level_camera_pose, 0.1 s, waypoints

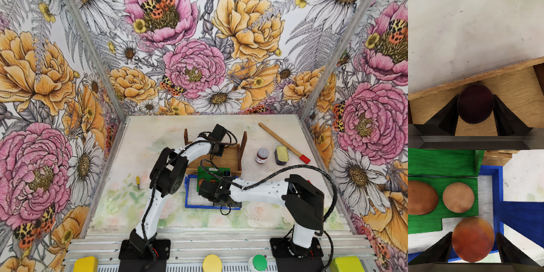R 111 848 318, 19 93 33, 98 -16 -10, 75. L 63 850 592, 16 87 48, 95 0 -32, 52. Camera 889, 0 78 63, 100 0 0
R528712329519593533598484490075 L516713398516587548595500468052

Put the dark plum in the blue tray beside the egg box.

R528705329519593532598483490074 L516709397517586548595500467047
